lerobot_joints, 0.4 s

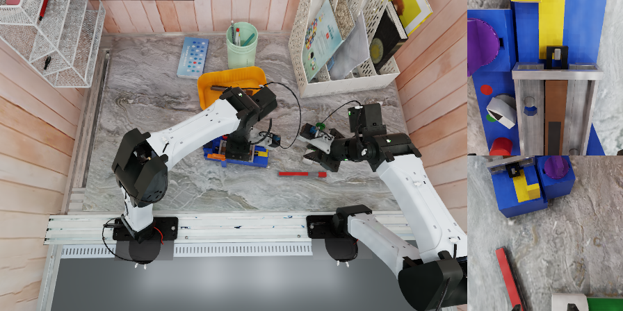R joints 7 60 46 -55 -29 -55, 207 -197 127, 23 52 -82, 92 -40 1, 29. L joints -50 115 97 -72 0 48, 242 6 91, 0 0 -100, -99 14 0, 85. Camera -18 20 808, 30 1 -95, -1 -100 -1
{"right_j1.pos": 6.8, "right_j2.pos": 59.9, "right_j3.pos": 45.5, "right_j4.pos": -55.1, "right_j5.pos": -29.0, "right_j6.pos": -54.6, "right_grip.pos": 32, "left_j1.pos": -50.5, "left_j2.pos": 114.5, "left_j3.pos": 97.1, "left_j4.pos": -72.0, "left_j5.pos": 0.3, "left_j6.pos": 47.6, "left_grip.pos": 94}

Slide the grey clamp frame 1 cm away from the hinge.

{"right_j1.pos": 6.8, "right_j2.pos": 59.8, "right_j3.pos": 45.5, "right_j4.pos": -55.1, "right_j5.pos": -29.1, "right_j6.pos": -54.6, "right_grip.pos": 32, "left_j1.pos": -51.0, "left_j2.pos": 114.2, "left_j3.pos": 96.5, "left_j4.pos": -71.9, "left_j5.pos": -0.1, "left_j6.pos": 47.3, "left_grip.pos": 94}
